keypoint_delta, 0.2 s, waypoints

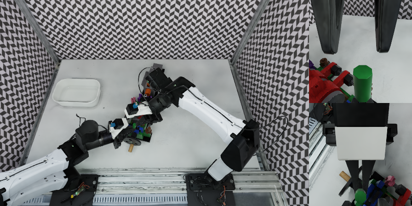R -61 643 312, -69 69 -22, -41 -11 90, 24. L -87 708 303, 87 25 42, 41 9 -91, 5. Camera 880, 1 85 52, 100 -1 0

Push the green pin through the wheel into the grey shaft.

R492516498504503504507505496 L500500500498500505502501496
